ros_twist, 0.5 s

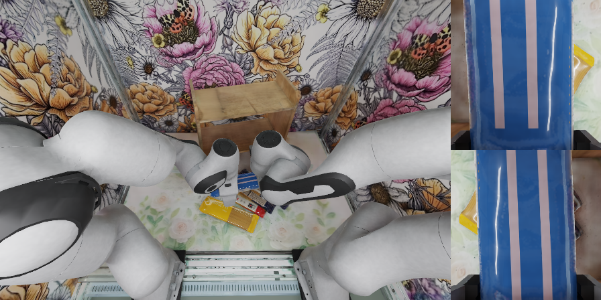R 285 -87 206, 14 -6 -99, 98 13 13, 68. L 263 53 193, 13 -1 -99, -98 -14 -13, 69. Camera -131 58 881, 65 -1 -76, -1 -100 0

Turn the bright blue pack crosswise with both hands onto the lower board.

right_twist: {linear: {x: 0.003, y: 0.000, z: 0.004}, angular: {x: 0.01, y: -0.01, z: 0.02}}
right_gripper: {position: 0.027}
left_twist: {linear: {x: -0.002, y: -0.001, z: 0.004}, angular: {x: 0.00, y: 0.00, z: 0.02}}
left_gripper: {position: 0.029}
